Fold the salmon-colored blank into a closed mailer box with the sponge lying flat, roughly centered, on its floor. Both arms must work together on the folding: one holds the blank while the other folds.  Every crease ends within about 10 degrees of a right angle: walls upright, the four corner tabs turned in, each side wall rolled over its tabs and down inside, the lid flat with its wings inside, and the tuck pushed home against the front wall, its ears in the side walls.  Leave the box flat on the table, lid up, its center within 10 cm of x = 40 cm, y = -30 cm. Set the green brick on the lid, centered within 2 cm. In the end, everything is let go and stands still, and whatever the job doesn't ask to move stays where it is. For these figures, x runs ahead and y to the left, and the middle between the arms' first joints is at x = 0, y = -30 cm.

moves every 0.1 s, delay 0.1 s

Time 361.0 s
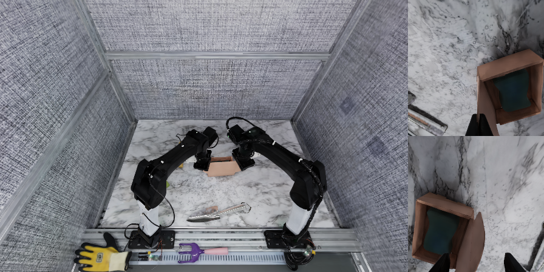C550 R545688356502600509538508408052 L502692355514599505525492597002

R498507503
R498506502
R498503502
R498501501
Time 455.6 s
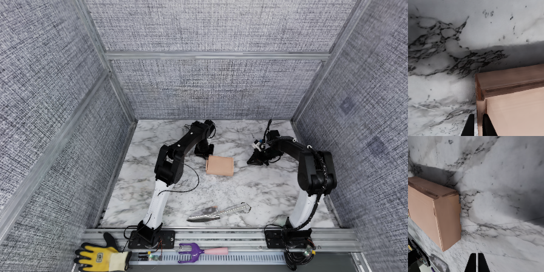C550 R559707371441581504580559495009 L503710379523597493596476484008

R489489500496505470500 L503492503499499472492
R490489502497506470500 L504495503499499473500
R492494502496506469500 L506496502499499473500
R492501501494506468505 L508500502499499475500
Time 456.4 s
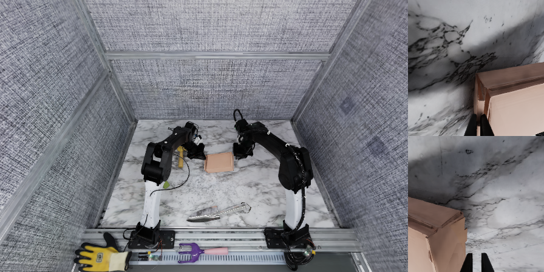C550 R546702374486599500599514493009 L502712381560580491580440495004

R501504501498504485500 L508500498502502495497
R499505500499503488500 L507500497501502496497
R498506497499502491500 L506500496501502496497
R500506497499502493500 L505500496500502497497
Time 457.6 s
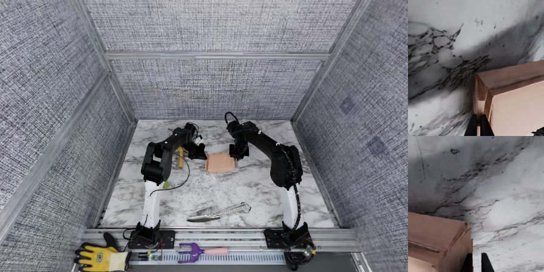C550 R545706375499600499599501488009 L503712381563577491577436493004

R497502499 L501499498
R498502500
R498502500
R498502500
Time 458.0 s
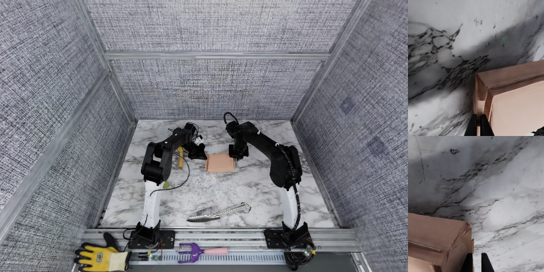C550 R545706375500600500599500488009 L503712381563577491577436493004

R498502500
R498502500
R498502500
hold
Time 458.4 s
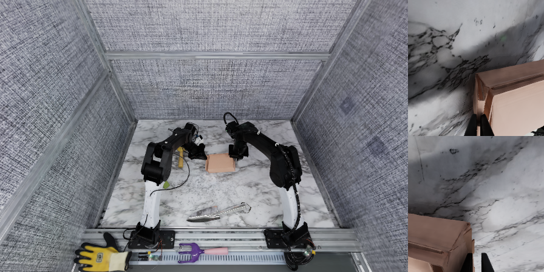C550 R545706375501600499599499488009 L503712381563577491577436493004

hold
hold
hold
hold
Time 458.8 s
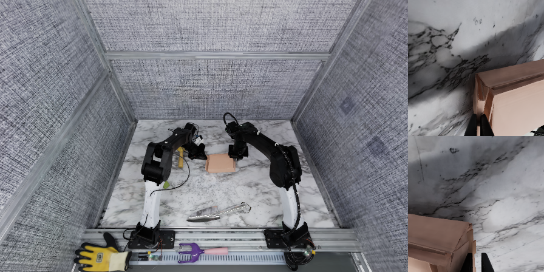C550 R545706375501600499599499488009 L503712380563577491577436493004

hold
hold
hold
hold
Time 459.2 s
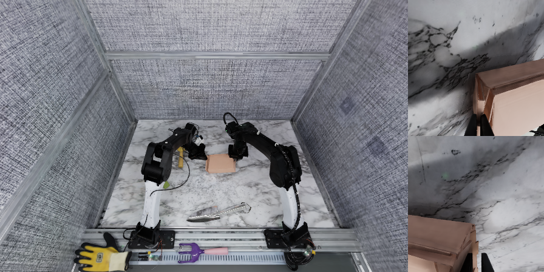C550 R544706375500600500599500488009 L503712380563577491577436493004

hold
hold
R510498498
R517496497
R520495497
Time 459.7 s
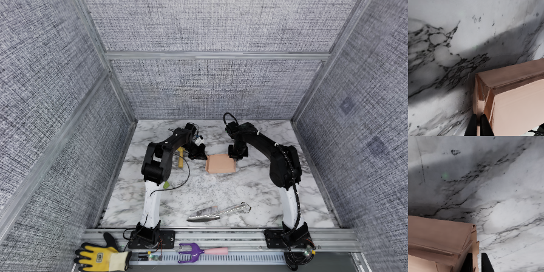C550 R545708375501600499599499488009 L504712380563577490577436493004

R518485499 L500499502501499504497
R516476501 L501498503502499507497
R515471500 L501498503502499510497
R513470499 L499498505502498510497
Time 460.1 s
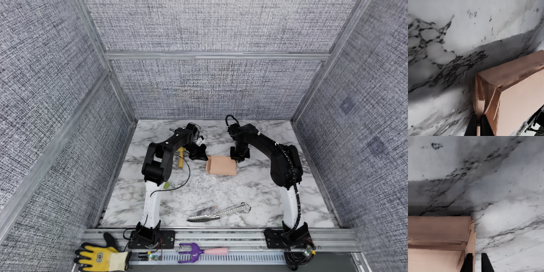C550 R548709374500600497599499488009 L505712379560579489578439491004

R511470498 L499497506502497514497
R510470498 L497497509503496518497
R510472498 L495497511503496515497
R509473500 L494501511503496517497
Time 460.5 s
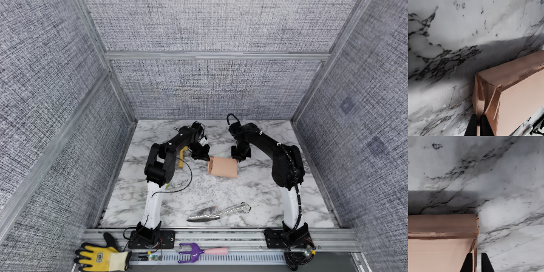C550 R548707374500600497599500489009 L508709377551585490584448488004

R510476499 L492505510502495519497
R509476499 L491507512502495517497
R509476500 L491511511501495512497
R509476500 L488514510500495509497
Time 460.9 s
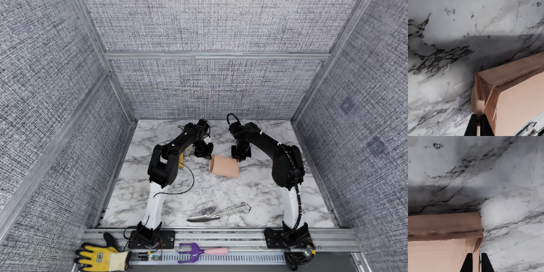C550 R549706374500600497599500489009 L509706377541591492590458486004

R508478501 L487515510499495507497
R506486500 L489514511500495506497
R503496499 L490513512500495505497
R502503499 L492510511500496504497
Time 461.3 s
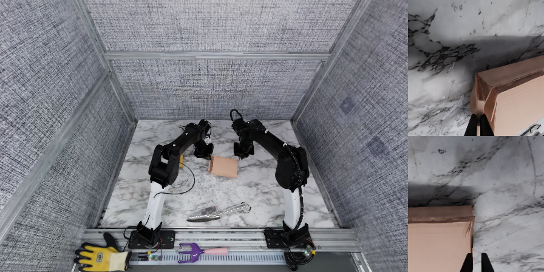C550 R550700374499600500599501488009 L508709377537592492592462488004

R501504500 L495504509501498502497
R501504501 L496499507
R501504501 L496499504
R500504501 L498500502
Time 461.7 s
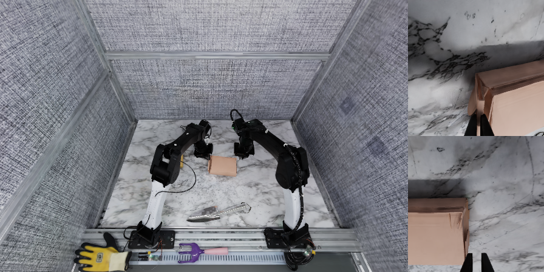C550 R551700374499600500599501489009 L507710379535593493593464489004

R500504501
R500504501
R500504500
R499504500
R499504500
R499504503499500500518
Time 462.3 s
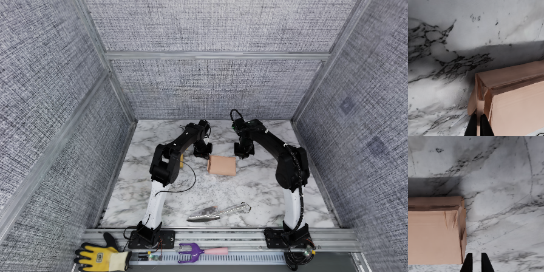C550 R551700374500600500599500489009 L506710380535593493593464490004

R498505505499500501518
R497505507499499501526
R497503507500499502517
R497501507500499503526
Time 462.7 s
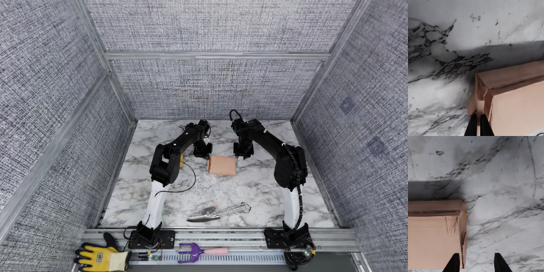C550 R550701375500600499599500489042 L506710380535593493593464490004

R497501506500499503518
R496503507500499503525
R495505506500499504516
R495507505499499504509
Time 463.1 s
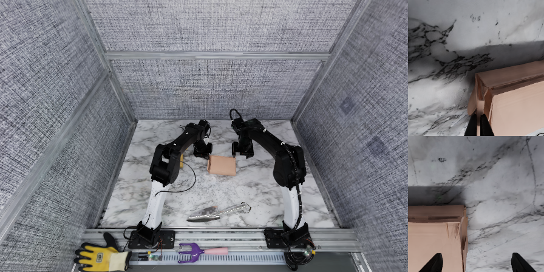C550 R550702377499600500600501490074 L506710380535593493593464490004

R496508504500500503500
R496510503
R496510502
R497509499
